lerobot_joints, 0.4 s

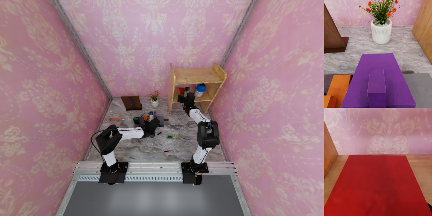R joints 5 102 73 13 2 1, 554 -260 249, 96 5 -28, 6 -100 1, 92. L joints -51 105 58 9 -48 -28, 376 37 122, 90 5 -43, 4 -100 -3, 4. Camera -111 -54 898, 62 0 -79, 0 -100 0
{"right_j1.pos": 5.2, "right_j2.pos": 101.9, "right_j3.pos": 73.3, "right_j4.pos": 13.4, "right_j5.pos": 1.9, "right_j6.pos": 0.7, "right_grip.pos": 100, "left_j1.pos": -50.9, "left_j2.pos": 105.2, "left_j3.pos": 57.8, "left_j4.pos": 8.8, "left_j5.pos": -47.5, "left_j6.pos": -28.3, "left_grip.pos": 4}

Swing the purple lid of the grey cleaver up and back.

{"right_j1.pos": 5.5, "right_j2.pos": 101.8, "right_j3.pos": 72.8, "right_j4.pos": 14.0, "right_j5.pos": 2.1, "right_j6.pos": 1.3, "right_grip.pos": 100, "left_j1.pos": -46.3, "left_j2.pos": 104.7, "left_j3.pos": 69.0, "left_j4.pos": -0.1, "left_j5.pos": -43.7, "left_j6.pos": -24.2, "left_grip.pos": 4}
